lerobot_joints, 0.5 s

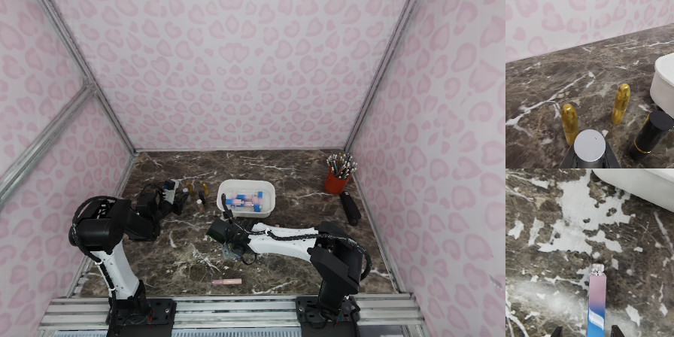R joints 63 97 63 -38 13 42, 196 4 71, 32 16 -93, 34 -94 -4, 38. L joints 1 110 30 62 31 8, 424 225 71, 82 -50 -27, -52 -86 3, 20. Camera -115 -56 885, 64 -1 -77, -1 -100 1
{"right_j1.pos": 63.2, "right_j2.pos": 97.1, "right_j3.pos": 63.4, "right_j4.pos": -38.4, "right_j5.pos": 13.0, "right_j6.pos": 41.9, "right_grip.pos": 41, "left_j1.pos": 0.6, "left_j2.pos": 109.9, "left_j3.pos": 30.4, "left_j4.pos": 61.7, "left_j5.pos": 31.2, "left_j6.pos": 8.4, "left_grip.pos": 21}

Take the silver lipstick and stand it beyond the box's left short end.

{"right_j1.pos": 63.8, "right_j2.pos": 98.3, "right_j3.pos": 63.6, "right_j4.pos": -41.0, "right_j5.pos": 14.8, "right_j6.pos": 43.4, "right_grip.pos": 42, "left_j1.pos": 0.6, "left_j2.pos": 110.7, "left_j3.pos": 30.1, "left_j4.pos": 63.4, "left_j5.pos": 30.0, "left_j6.pos": 9.1, "left_grip.pos": 0}
